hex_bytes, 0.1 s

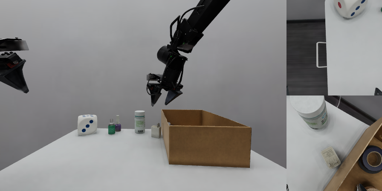R 68 45 475, -26 86 44, 85 -1 52, 62. L -342 -11 299, 7 71 70, 100 0 -9, 78. Camera 194, 0 3 100, 100 1 0

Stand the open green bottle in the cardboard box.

87F6B287D7AD86C87A4008008008008008008000BB
